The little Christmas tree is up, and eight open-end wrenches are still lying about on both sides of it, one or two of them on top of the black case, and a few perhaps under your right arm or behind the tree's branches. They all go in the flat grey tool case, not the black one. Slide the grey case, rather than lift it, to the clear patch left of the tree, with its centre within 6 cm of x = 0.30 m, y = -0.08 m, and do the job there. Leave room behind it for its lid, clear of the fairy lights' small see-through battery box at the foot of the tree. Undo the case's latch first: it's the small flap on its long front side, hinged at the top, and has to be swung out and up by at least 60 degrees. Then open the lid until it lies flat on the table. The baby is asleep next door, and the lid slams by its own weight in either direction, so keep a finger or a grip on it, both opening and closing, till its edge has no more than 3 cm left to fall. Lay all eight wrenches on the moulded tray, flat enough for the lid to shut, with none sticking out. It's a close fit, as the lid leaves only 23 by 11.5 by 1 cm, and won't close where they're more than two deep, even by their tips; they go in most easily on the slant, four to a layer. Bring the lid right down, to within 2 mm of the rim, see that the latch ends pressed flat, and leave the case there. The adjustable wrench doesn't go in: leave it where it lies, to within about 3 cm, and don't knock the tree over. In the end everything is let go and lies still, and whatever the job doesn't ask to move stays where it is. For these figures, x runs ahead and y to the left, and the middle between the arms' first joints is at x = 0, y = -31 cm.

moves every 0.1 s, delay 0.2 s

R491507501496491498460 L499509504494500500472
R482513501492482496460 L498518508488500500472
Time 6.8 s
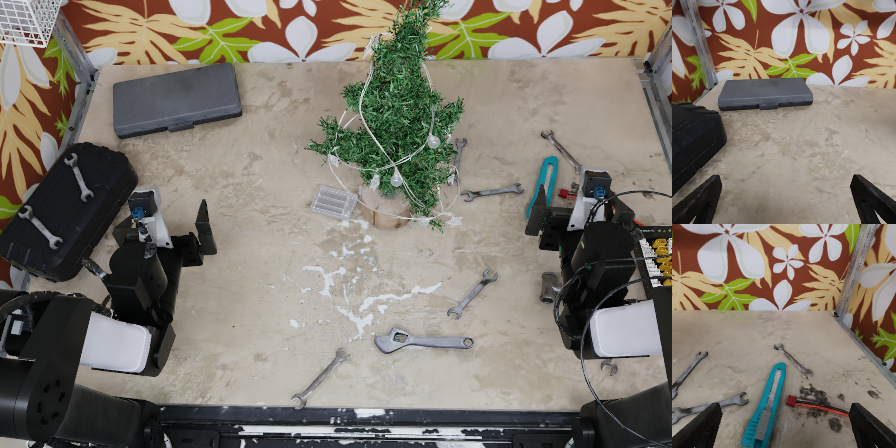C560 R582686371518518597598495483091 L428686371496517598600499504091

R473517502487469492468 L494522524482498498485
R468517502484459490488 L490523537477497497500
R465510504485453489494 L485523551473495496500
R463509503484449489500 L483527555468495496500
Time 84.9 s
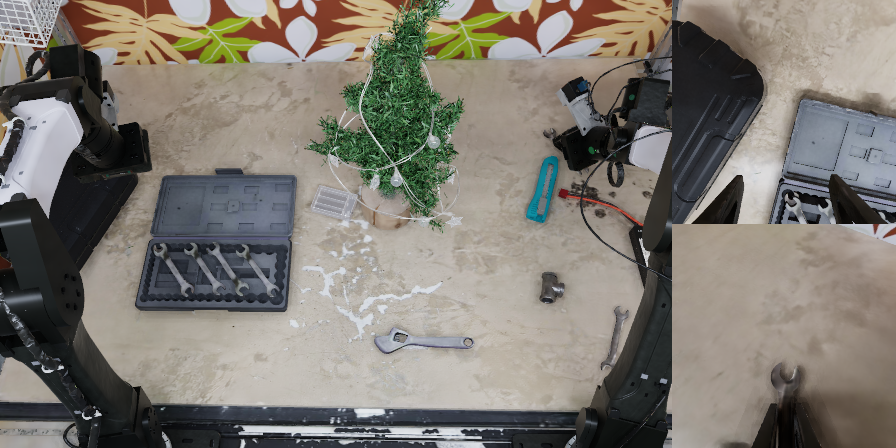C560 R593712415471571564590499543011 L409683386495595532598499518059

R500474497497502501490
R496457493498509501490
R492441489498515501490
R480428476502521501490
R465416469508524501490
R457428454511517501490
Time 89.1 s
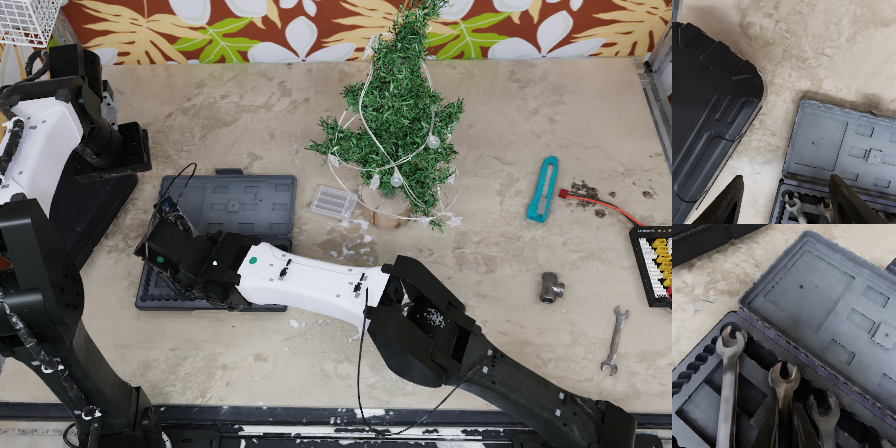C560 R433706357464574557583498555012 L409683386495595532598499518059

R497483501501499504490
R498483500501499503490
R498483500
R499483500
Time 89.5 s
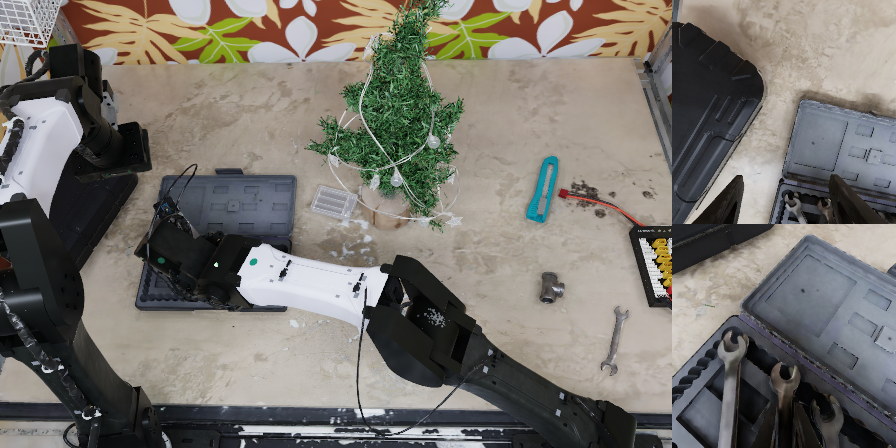C560 R433706358463573557583499555012 L409683386495595532598499518059

R499483500
R498484500
R497484501501500503490
R496485503502501504490
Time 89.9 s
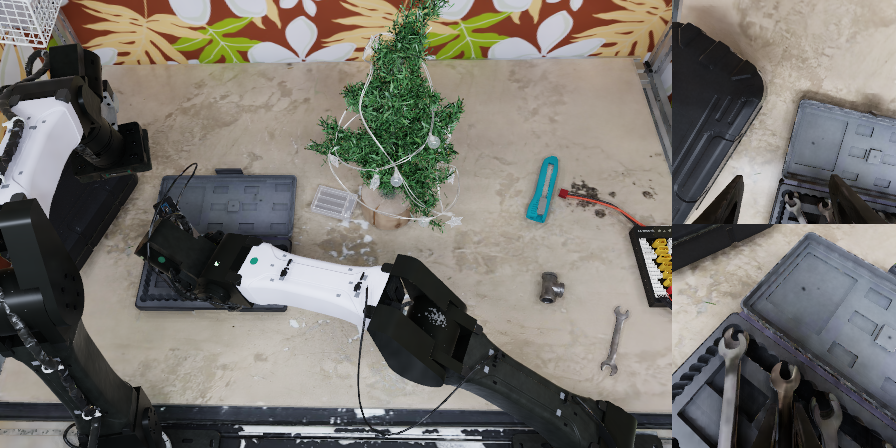C560 R433706357464575555582498557012 L409683386495595532598499518059

R495485503502501504490
R495486503502501504490
R496488503502501504490
R496490504502501504490
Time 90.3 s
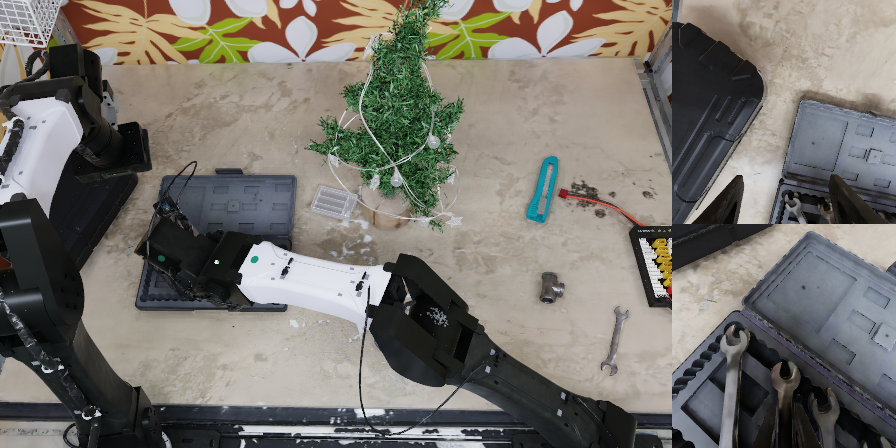C560 R433705357463575555582499557012 L409683386495595532598499518059

R496492503502501503490
R497496502
R499500502
R499501502
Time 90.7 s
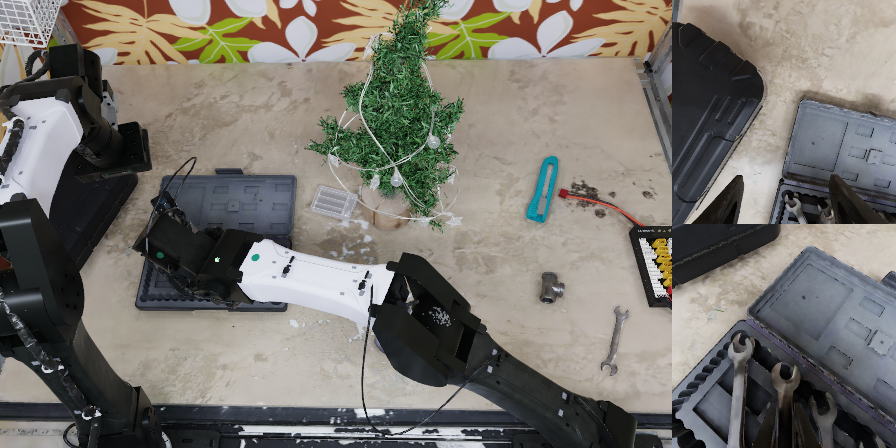C560 R433702357461573556582500557012 L409683386495595532598499518059

R500501502
hold
R500502501
R500502500
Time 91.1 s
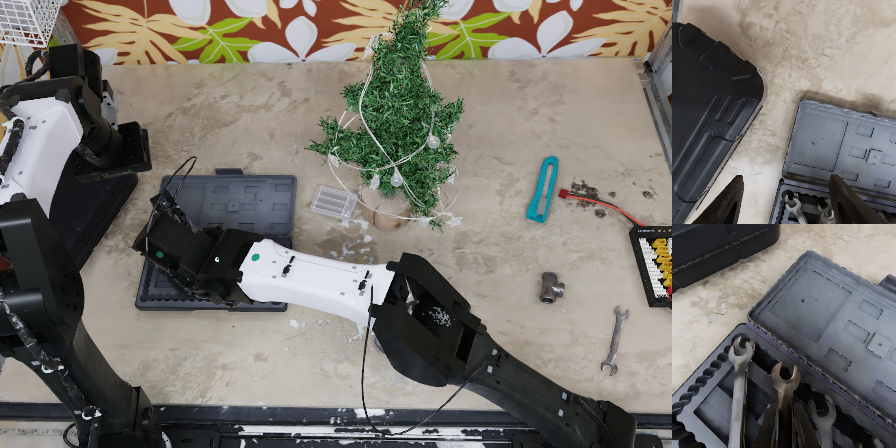C560 R432702358461572557583500556012 L409683386495595532598499518059

R500502500
R500504500
R501505499
R501505499
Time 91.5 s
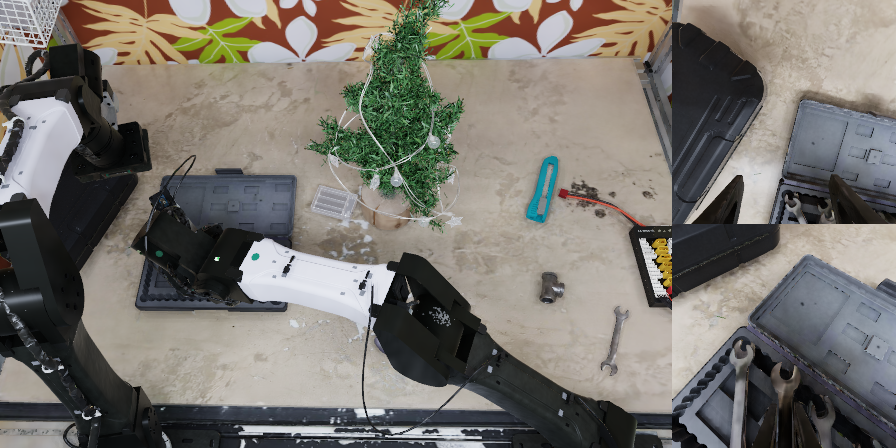C560 R432701358461572558583500556012 L409683386495595532598499518059

R501505499
R501505500
R500507500
R499507500500500500490
R500513499
R501518499
R503521498
R504520498499499498490
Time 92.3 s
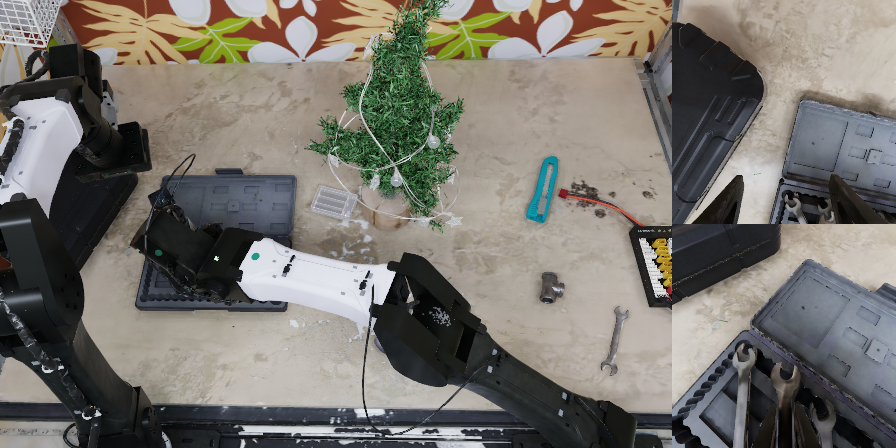C560 R432702358460571558583501556012 L409683386495595532598499518059

R503514499499499498520
R502509499500499499520
R501506498500499499516
R502507498
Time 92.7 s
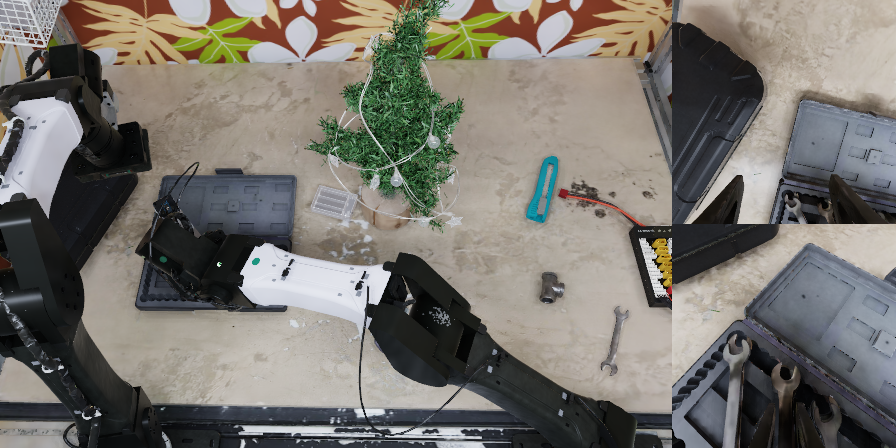C560 R432704358461572558583500556030 L409683386495595532598499518059

R504508498
R505509497499499497500
R507500496498499496500
R507488496498499495500
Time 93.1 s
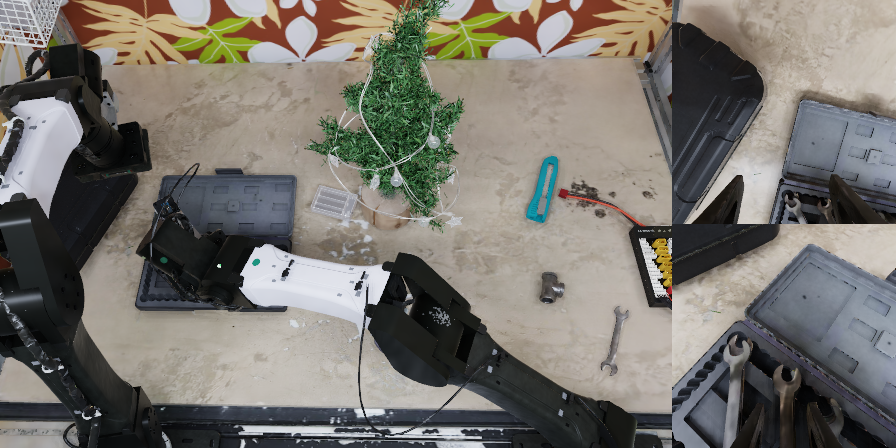C560 R433706357461572557583500556030 L409683386495595532598499518059

R504470497499499497500
R499452499500499501500
R511453494500499503510
R526462488499498503510
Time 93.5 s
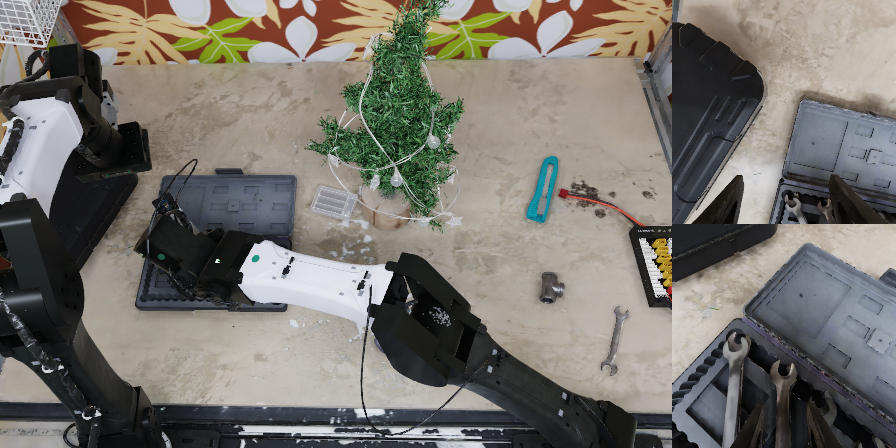C560 R432699358461572557583500556030 L409683386495595532598499518059

R552477478497498499505
R562478474497497501500
R569483472497497502500
R569488471496497502500
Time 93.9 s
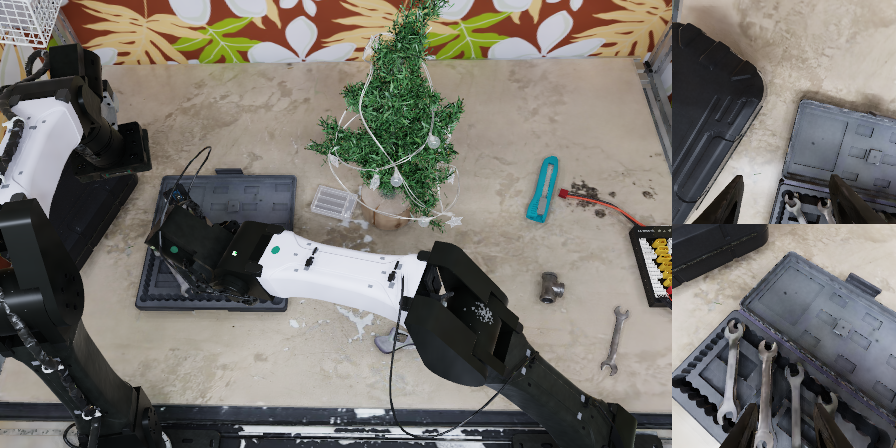C560 R448692351464575555582498557040 L409683386495595532598499518059

R569494470496496501500
R570499469495496499500
R573502468494496498500
R575503467494496498500
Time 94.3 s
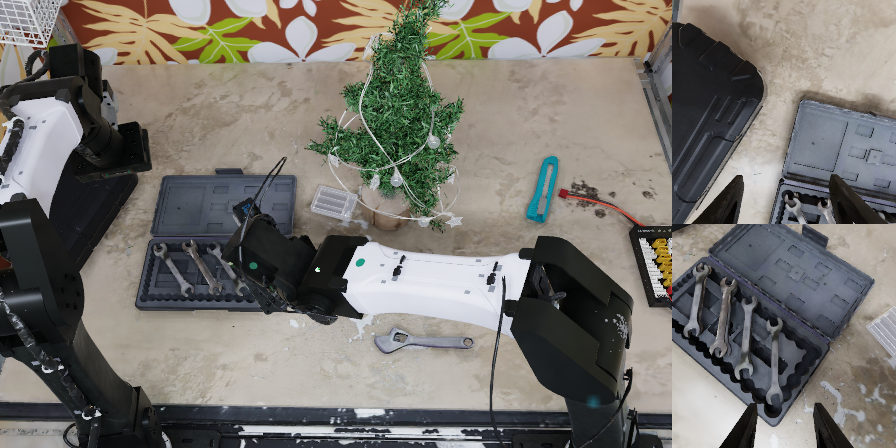C560 R477690340465579551582498558040 L409683386495595532598499518059

R577504468494499497500
R580507469493501496500
R582509471492504495500
R587513472490507494500
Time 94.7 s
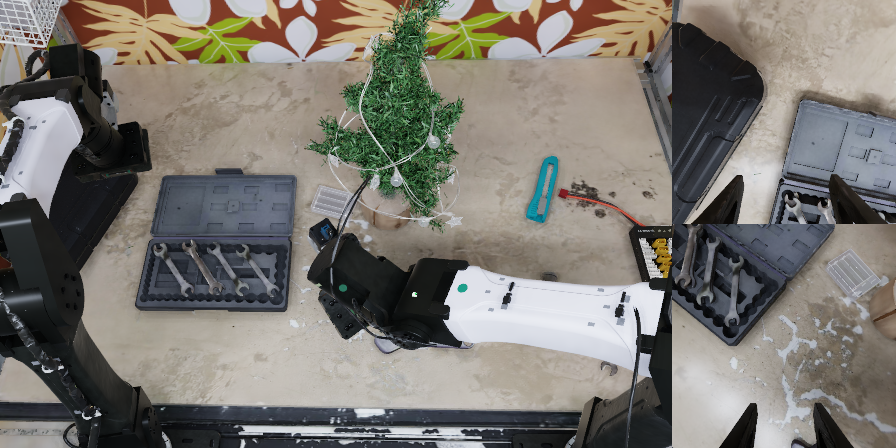C560 R499688331466580549582500557040 L409683386495595532598499518059

R589515474489511493500
R590517474488514493500
R589518477487517493500
R588519478486519493500
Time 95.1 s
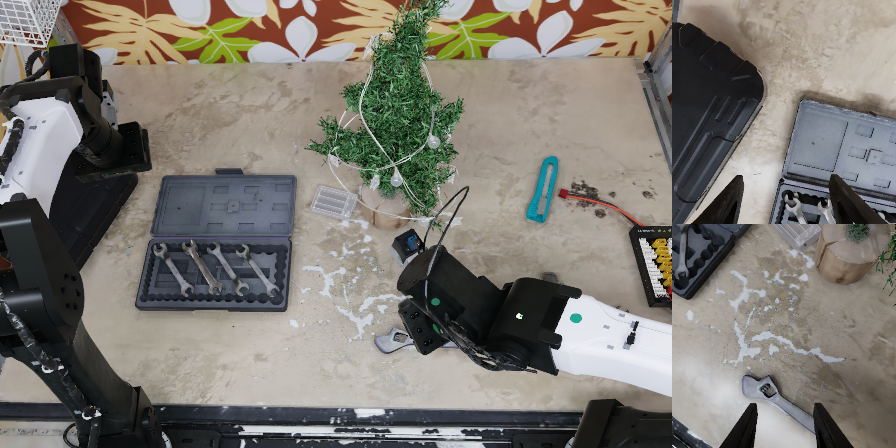C560 R529688325474583550590502544040 L409683386495595532598499518059

R585518482485522494500
R581517484485523496500
R579516489486524497500
R577515492487524498500
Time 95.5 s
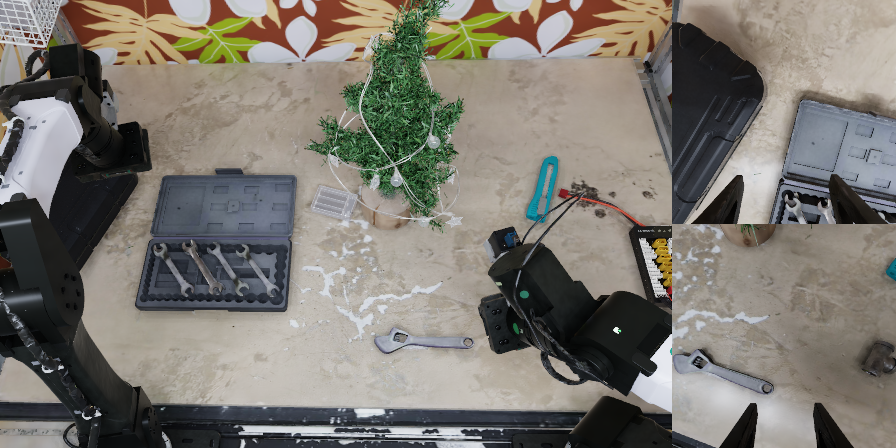C560 R557687325490585551599504512040 L409683386495595532598499518059

R575513495488525498500
R572511498490525500500
R559515502493520501500
R548517507496516501500
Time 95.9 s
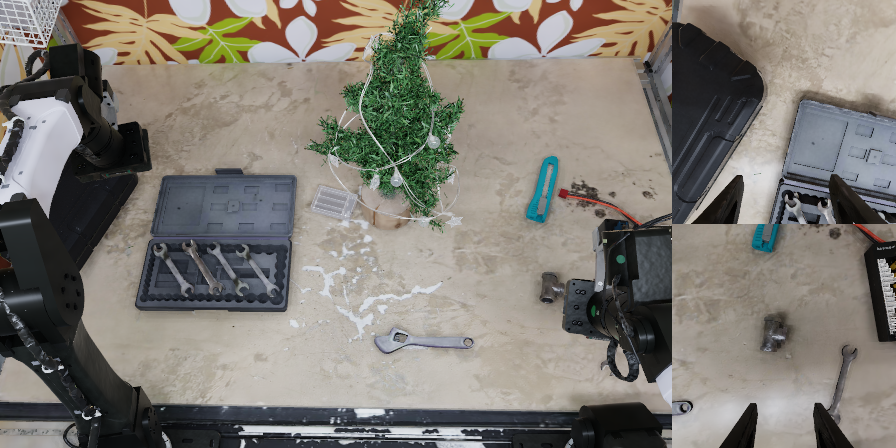C560 R583689325512589544597500474040 L409683386495595532598499518059

R527525509500508501500
R513535507500503502500
R500537499498499503500
R494531495497498504500
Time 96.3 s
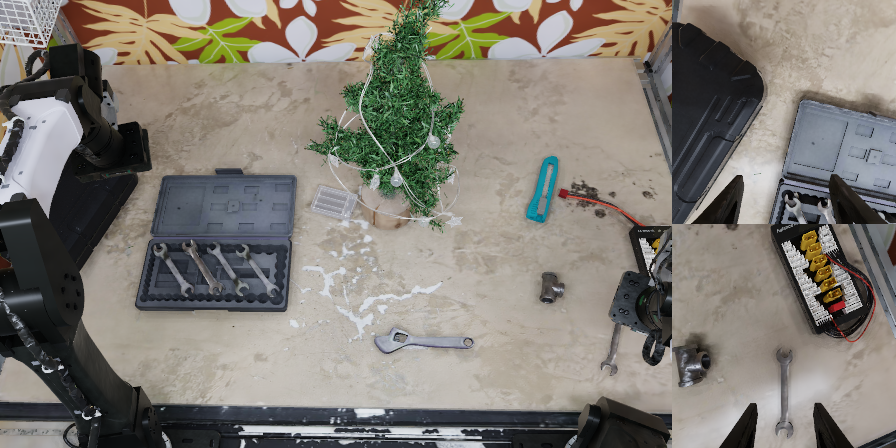C560 R598699325519592535590498456040 L409683386495595532598499518059

R494518498499498503500
R494511498499498503500
R494508498499498504500
R494508497499498504500
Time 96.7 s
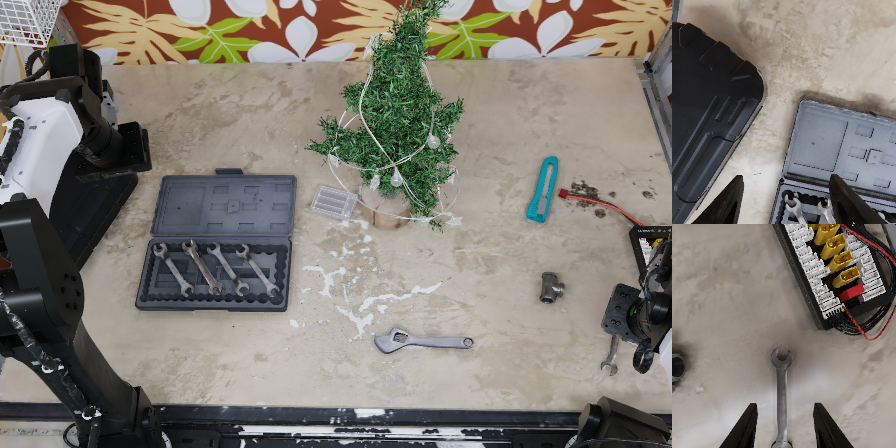C560 R598703324519592535590498456040 L409683386495595532598499518059

R493508496498498504500
R493508496498498504500
R494507496498498503500
R495505497498499502500
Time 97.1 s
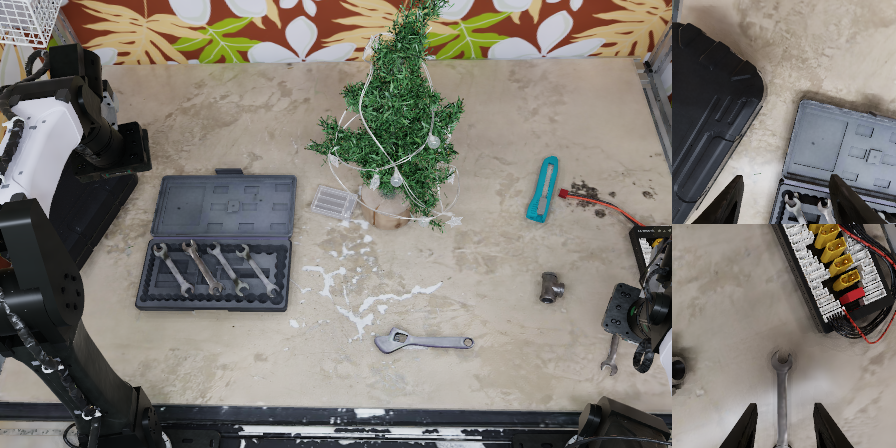C560 R597703325518592535590499456040 L409683386495595532598499518059

R497503498
R498501499
hold
hold
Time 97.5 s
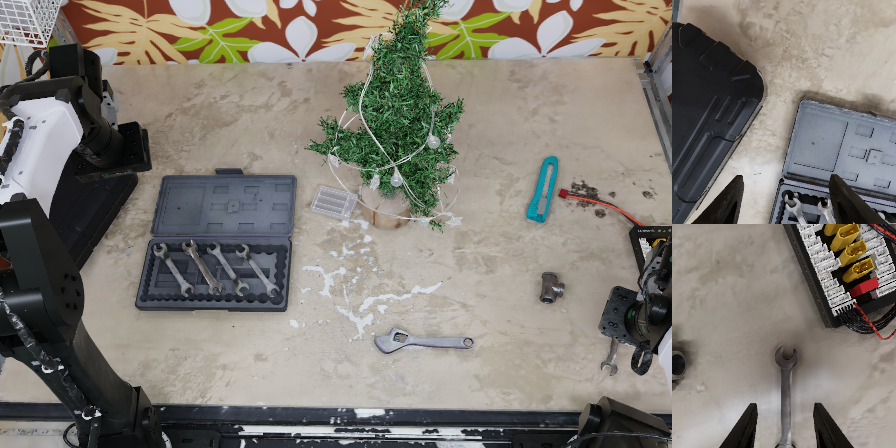C560 R597705324516592534590500457040 L409683386495595532598499518059

R501504501501501500500
R502508503502501499500
R502514503
R503516504503502499500
R503516503503502499500
R502515503503501499500
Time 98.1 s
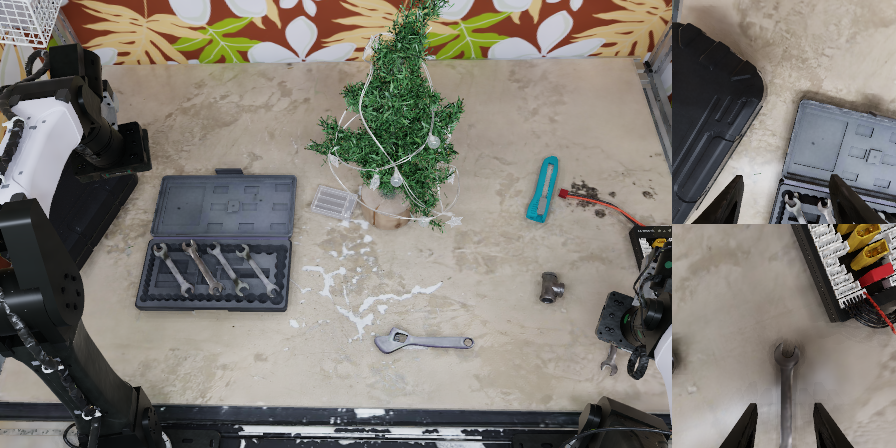C560 R596710322515593533590500457040 L409683386495595532598499518059

R502512502503501499500
R500500500500500500500
R500500500
R499500498
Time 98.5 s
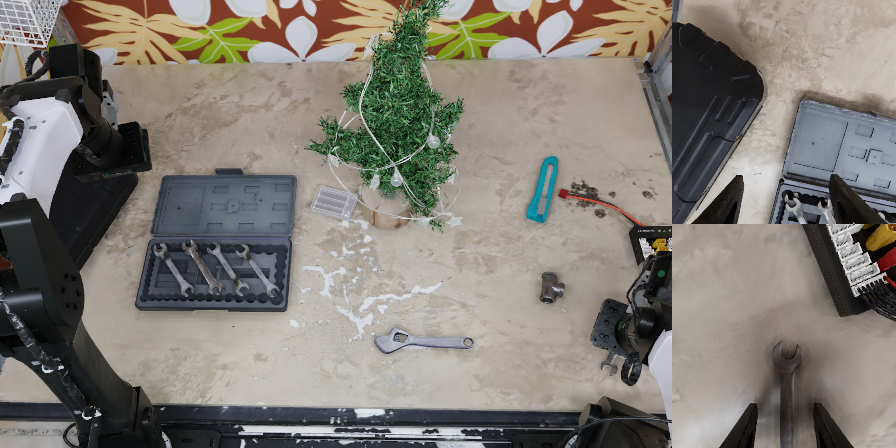C560 R596712323516592535590500457040 L409683386495595532598499518059

R499500497
R499500497499500501460
R499501498499500500460
R498503497499500501484
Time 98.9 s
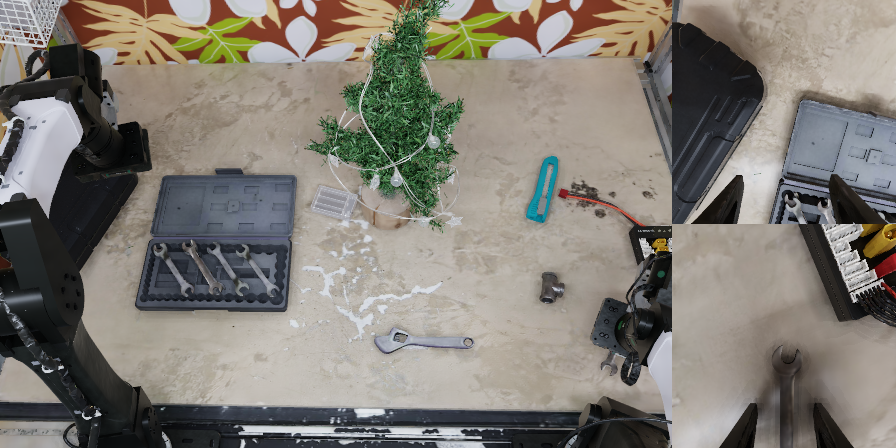C560 R596712323517592535590500457014 L409683386495595532598499518059

R498504497499500501489
R498504496499500501489
R498504496499500501489
R498504496
R498505496
R498505496
R498505496
R497505496
R497505496
R497504496
R498505496
R496496491495500502490
R494487485493500503490
R494468485493500503490
R496450489494500502490
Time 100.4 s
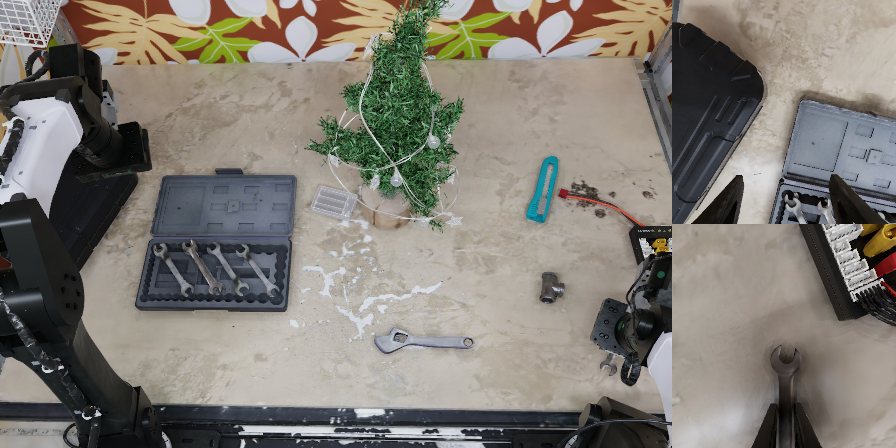C560 R595712321515593533590500457012 L409683386495595532598499518059

R496439498499498500490
R493439500501497499490
R472456495501488499490
R453470493502480499490
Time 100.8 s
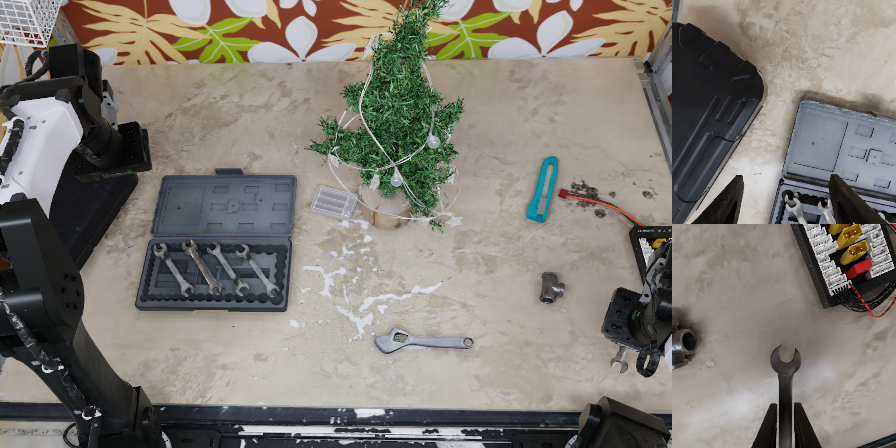C560 R593694321513594532592501460012 L409683386495595532598499518059

R437483492503473499490
R433488493505472499490
R429489496506470500490
R427490498506470501490
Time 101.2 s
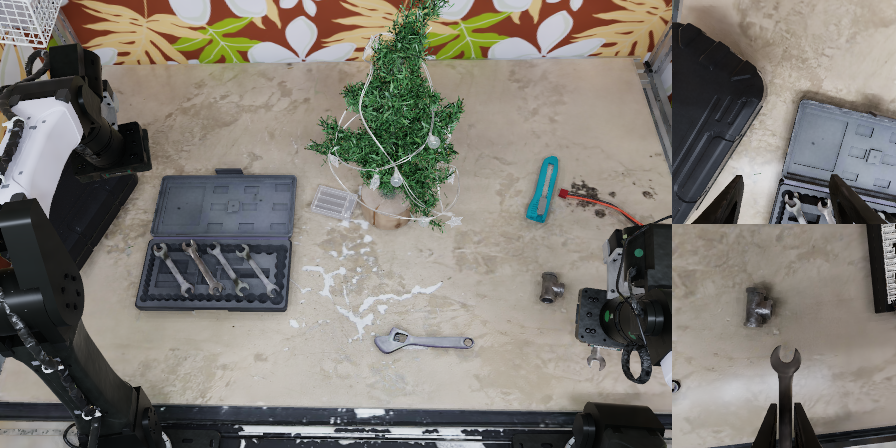C560 R569690318498593536600503500012 L409683386495595532598499518059

R424490501507471502490
R419487507508472504490
R415483515510475506490
R411480520510477507490
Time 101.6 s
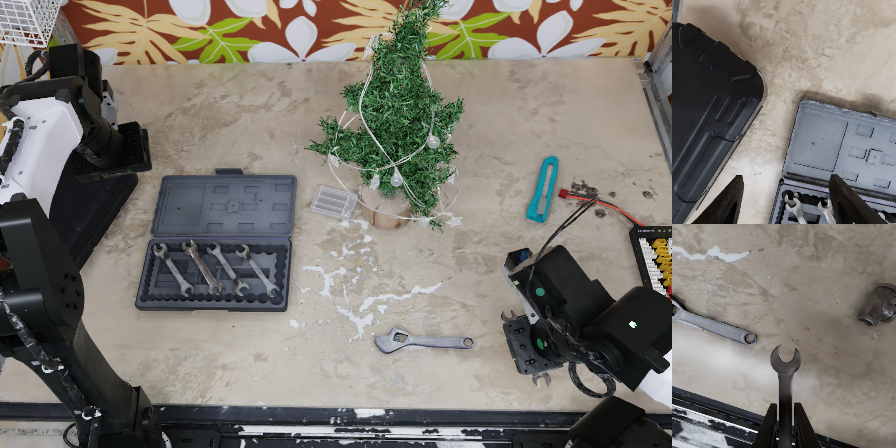C560 R545692313485595528591502541012 L409683386495595532598499518059

R410480525509481507490
R410482528508484507490
R412482533508488507490
R414483534507491506490
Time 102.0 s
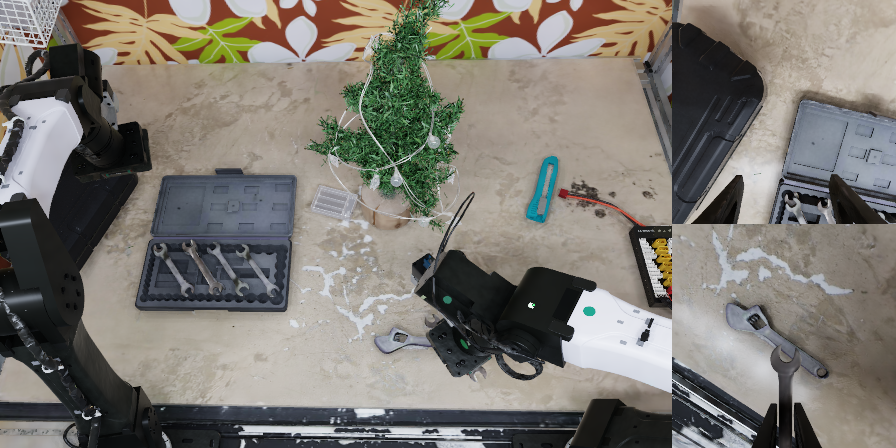C560 R521693318481595524580501560012 L409683386495595532598499518059

R417485537506495505490
R421486539505499504490
R425487542504502503490
R429489543504504501490
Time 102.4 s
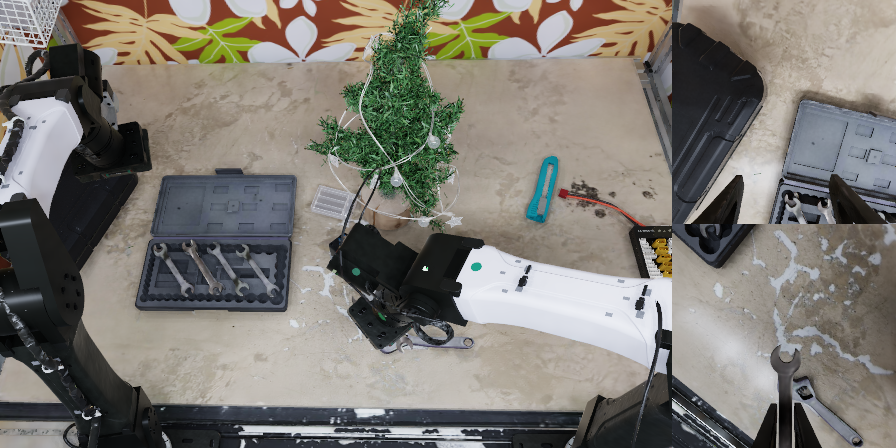C560 R499692327479595523577501564012 L409683386495595532598499518059

R433490542503506500490
R436492541502507498490
R441493538503506499490
R444494536504506500490
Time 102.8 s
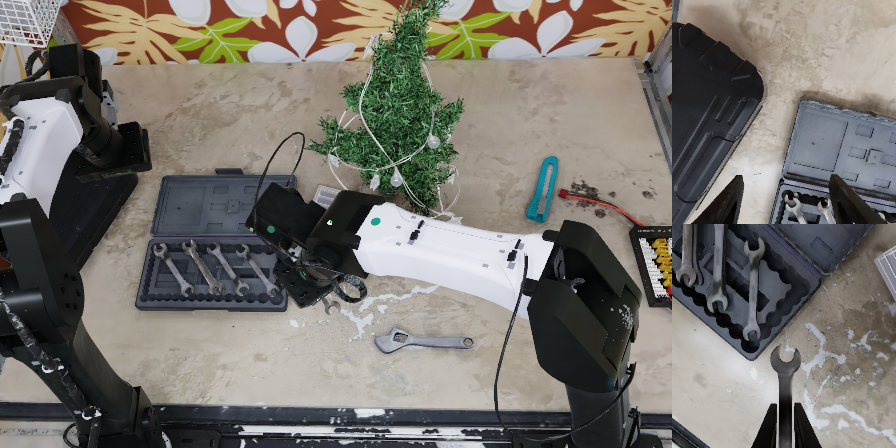C560 R475691342478594525579502561012 L409683386495595532598499518059

R458504527504505501490
R467512521505504502490
R484520511504503501490
R490520507504502501490
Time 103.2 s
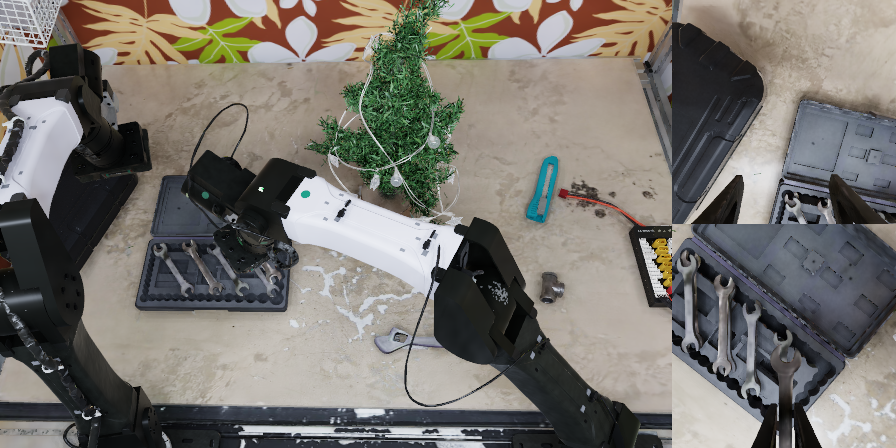C560 R458693353476593527581504558012 L409683386495595532598499518059

R494516505504501501490
R496514504504501500490
R494505505504501501490
R493499506505501502490
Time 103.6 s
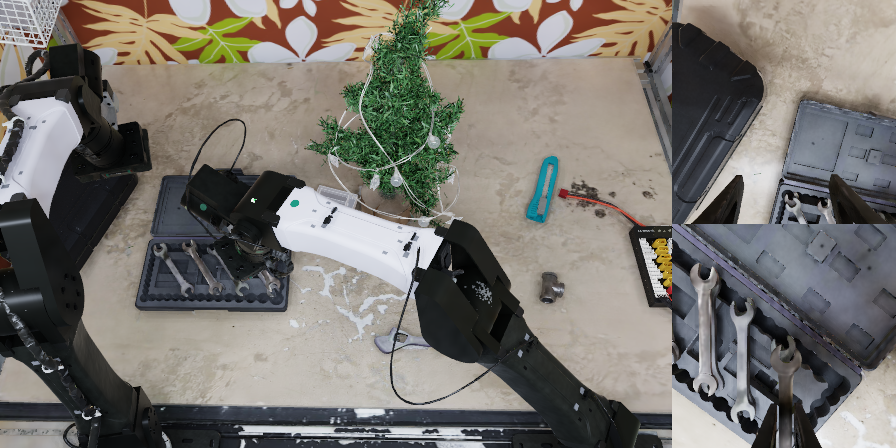C560 R458701352479594526582502558012 L409683386495595532598499518059

R492496506505501503490
R493497506505501502490
R494496505504501502490
R494495505504501502490
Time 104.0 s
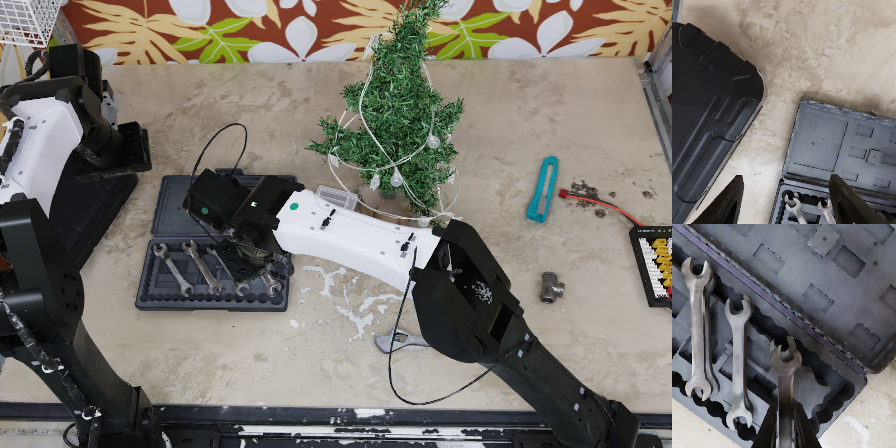C560 R458702352479594526582502558012 L409683386495595532598499518059

R494495505504501502490
R496496504503501502490
R497497503
R498498502
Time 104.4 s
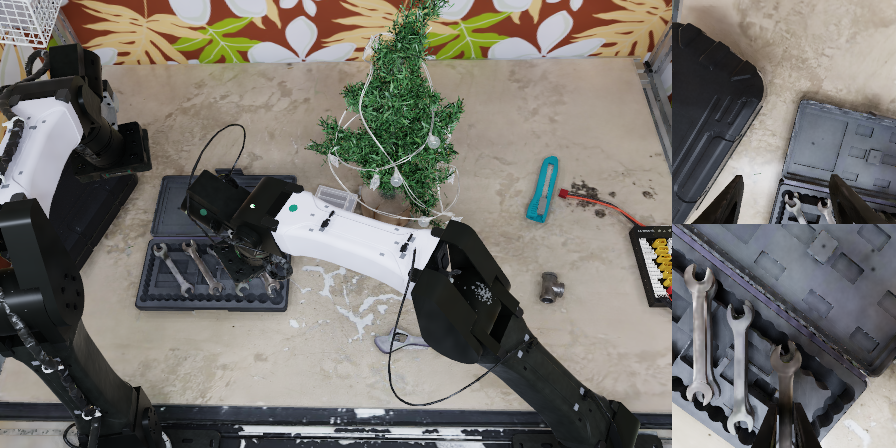C560 R457701353478593529582501557012 L409683386495595532598499518059

hold
hold
hold
R499501500
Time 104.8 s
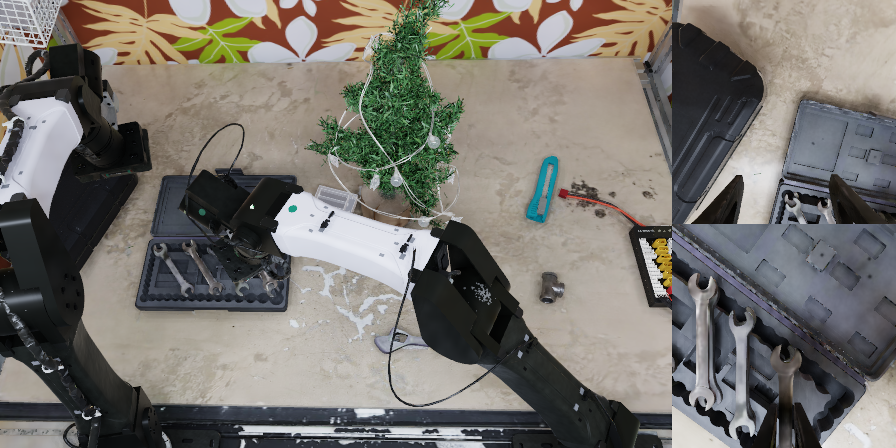C560 R456701354477593530582502557012 L409683386495595532598499518059

R498503500
R497507499
R497511499501500500490
R498513497
R501517496
R502514496499499497490
R502508498
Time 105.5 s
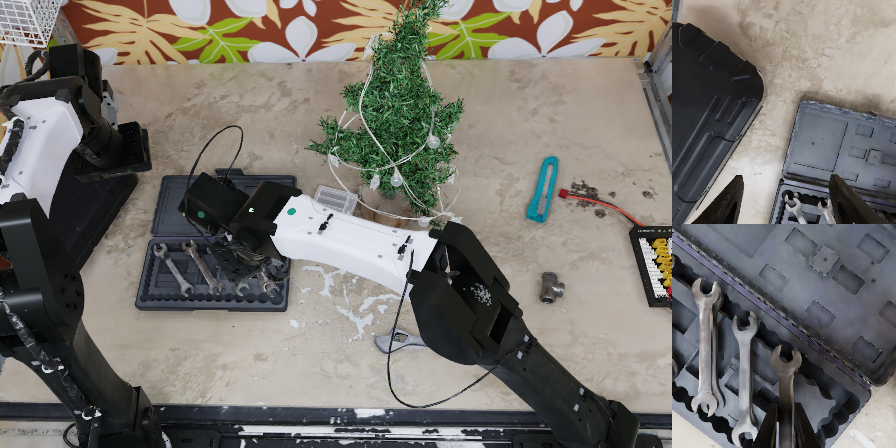C560 R456703353477592531582501557012 L409683386495595532598499518059

R501504499500500499520
R501504499499500499520
R501504499499500499516
R501504499
